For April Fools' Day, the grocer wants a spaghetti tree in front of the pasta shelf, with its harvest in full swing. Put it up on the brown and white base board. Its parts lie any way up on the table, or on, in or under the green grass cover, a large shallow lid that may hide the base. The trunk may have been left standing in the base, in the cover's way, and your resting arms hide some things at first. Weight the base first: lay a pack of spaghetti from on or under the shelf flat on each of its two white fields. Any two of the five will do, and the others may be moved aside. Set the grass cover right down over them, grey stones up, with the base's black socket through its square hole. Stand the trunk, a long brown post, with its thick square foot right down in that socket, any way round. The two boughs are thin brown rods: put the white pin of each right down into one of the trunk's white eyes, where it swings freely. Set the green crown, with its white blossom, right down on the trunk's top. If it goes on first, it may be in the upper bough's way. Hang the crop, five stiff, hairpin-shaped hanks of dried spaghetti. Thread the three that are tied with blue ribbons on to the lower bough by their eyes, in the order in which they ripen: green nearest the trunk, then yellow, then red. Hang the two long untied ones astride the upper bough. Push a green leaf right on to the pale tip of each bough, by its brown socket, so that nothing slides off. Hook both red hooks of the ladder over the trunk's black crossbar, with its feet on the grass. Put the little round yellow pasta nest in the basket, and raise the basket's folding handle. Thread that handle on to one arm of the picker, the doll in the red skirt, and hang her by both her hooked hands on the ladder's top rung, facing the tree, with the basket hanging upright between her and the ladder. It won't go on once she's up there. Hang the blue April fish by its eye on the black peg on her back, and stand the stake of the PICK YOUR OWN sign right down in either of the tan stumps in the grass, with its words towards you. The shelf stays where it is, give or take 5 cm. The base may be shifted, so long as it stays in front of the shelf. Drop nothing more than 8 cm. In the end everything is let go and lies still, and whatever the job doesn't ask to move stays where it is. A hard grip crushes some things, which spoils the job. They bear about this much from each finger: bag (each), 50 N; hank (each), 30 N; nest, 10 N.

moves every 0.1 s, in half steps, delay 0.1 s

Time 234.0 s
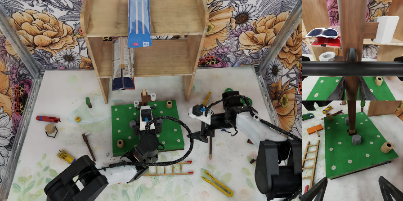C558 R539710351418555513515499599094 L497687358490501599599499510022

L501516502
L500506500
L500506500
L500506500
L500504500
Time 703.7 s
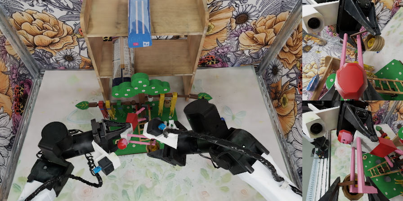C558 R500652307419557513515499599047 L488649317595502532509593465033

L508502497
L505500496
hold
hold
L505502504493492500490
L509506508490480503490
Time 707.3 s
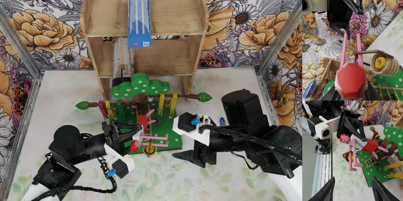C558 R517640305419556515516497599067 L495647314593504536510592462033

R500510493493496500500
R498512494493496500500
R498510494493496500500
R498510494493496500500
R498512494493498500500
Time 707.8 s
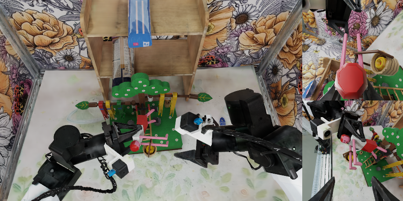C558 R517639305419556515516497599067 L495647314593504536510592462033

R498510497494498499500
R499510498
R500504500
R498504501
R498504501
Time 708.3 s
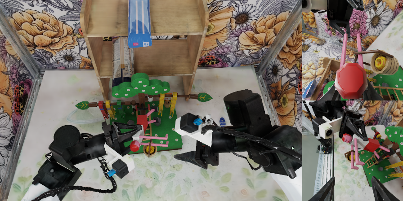C558 R517640304418556513515499599067 L495647314593504536510592462033

R500504503
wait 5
R501504514508498504500 L500510497488502504490
R502508529517494510500 L500520493476504505490
R512524546517498510500 L500526490468506507490
R520528553520502510500 L502534489460506507490
R521518544520502510500 L502534489462508506490
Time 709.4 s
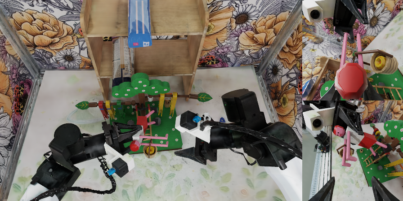C558 R519647309419557513516500599067 L495647314593508535509589456033

R522518543519502508500 L502530489462508506490
R524520545517504510500 L500528490462508506490
R528530547516506508500 L501526492462508506490
R529538546512506506500 L501528492459508506490
R529538546511506504500 L503528490458510507490
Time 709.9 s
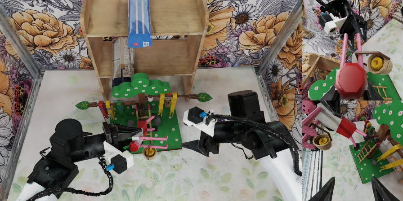C558 R526658319419555519522498597067 L495649313594516531505581442033

R525534544511506504500 L502528489458510507490
R525538544508506504500 L500528487455510506490
R524544545505506504500 L501530484450512507490
R515528534505504504500 L502528486459510506490
R512522529505502504500 L502528486456510505490
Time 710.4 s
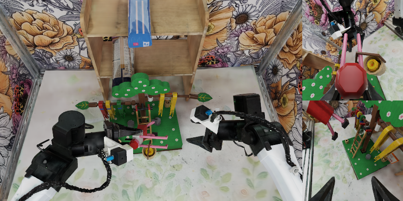C558 R532668327421555525529498596067 L495649312594524524501568427033

R509516526505502504500 L500526483452510506490
R512520523501502502500 L500522487449510506490
R513526520497504500500 L500520490446508505490
R507516512 L500524487457508502490
R502506506 L500524487457506502490
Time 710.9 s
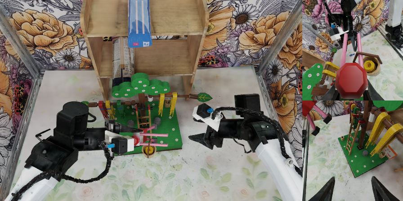C558 R535674331422556526532500595067 L495650312593531517498552414033

R500498503 L502522489457504502490
R500496503 L504520492454500502490
R500496503 L505522496454496502490
R500496503 L505522496456492501490
R498496501 L506518501457488500490
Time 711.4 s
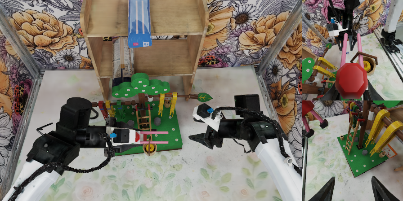C558 R536675331422556527532500595067 L495651312593535513500534406033

L507518502460484500490
L505520506463480500490
L505522506466476501490
L503522508468472501490
L502524506472468499490
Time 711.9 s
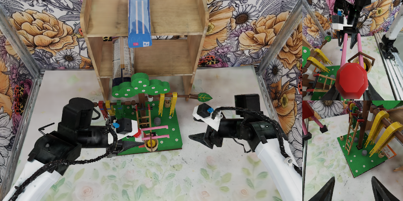C558 R536674332421556527532499595067 L496652313591538517512515402033

L500526507474464499490
L498526511477458500490
L496524515480454500490
L495520516484466499490
L495518516492476499490
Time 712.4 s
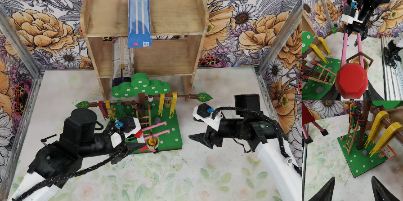C558 R535674332421556527532499595067 L496654313586541530533502405033

L496516515494486499490
L500516510497494500490
L501512504
L501512502
L501512502
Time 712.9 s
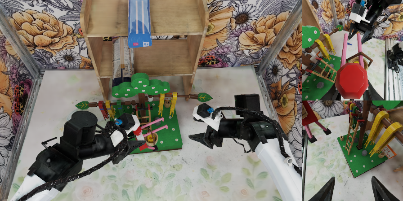C558 R535674332421556527532499595067 L496655315583542536540499408033

L501506502
L501500502
hold
hold
hold
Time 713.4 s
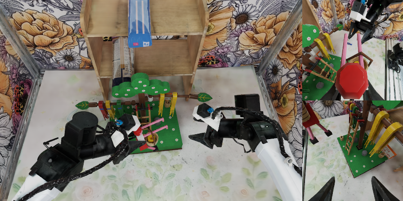C558 R535674332421556527532499595067 L496656315583542536540499408033

L498506501496484501490
L495510504494468502490
L492512506493454500490
L486508511493444500490
L482508516494438499490
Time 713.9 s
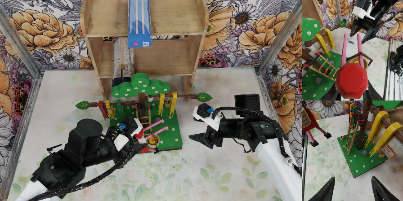C558 R535674332421556527532499595067 L497658313578544544550497413033

L480510517493436500490
L478514517493434500490
L475516516494432502490
L472518513494432502490
L472520513494432505490
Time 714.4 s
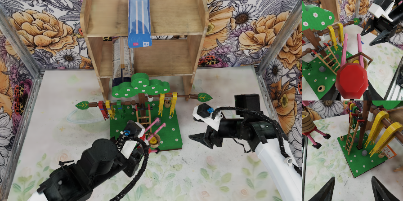C558 R535674332421556527532499595067 L498660312562546564574494433033

L472526513492432506490
L475526514492432506490
L474520512495432504490
L472516509497432502490
L470526507498434504490
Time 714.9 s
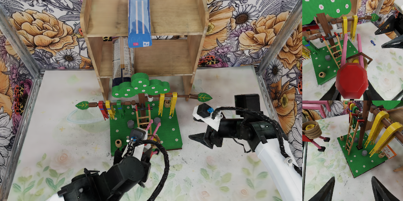C558 R535674332421556527532499595067 L499665311538551577591493460033

L471534504496434505490
L468546501499434508490
L467550500498436511490
L485550504500448513490
L506542508502458513490
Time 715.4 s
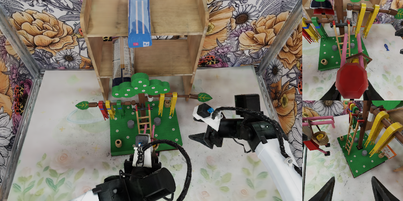C558 R535674332421556527532499595067 L500674311511556582599491492033

L509532526505474514490
L505522536505486514490
L490510533505492514490
L480502537505494514490
L475504534505496516490
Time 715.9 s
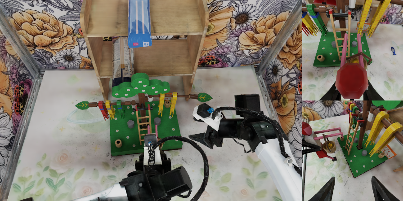C558 R535674332421556527532499595067 L505680314502557582599491504033

L472510533503498518490
L472514526502498519490
L469516518500498520490
L470514513499498518490
L468514511498498517490
